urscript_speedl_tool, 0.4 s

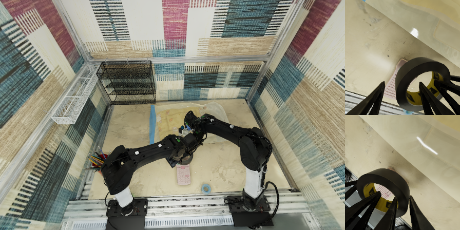R 84 787 393, -28 95 -16, 71 32 62, 23. L 12 783 338, 2 98 22, 80 -14 58, 67. Camera 874, -2 77 64, 100 2 0

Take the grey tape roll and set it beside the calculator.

speedl(in_tool([0.000, 0.002, 0.003, 0.00, 0.00, 0.00]), a=5) # right
rq_move(207) # right
speedl(in_tool([0.002, 0.002, -0.022, -0.01, 0.00, 0.01]), a=5) # left
rq_move(50) # left
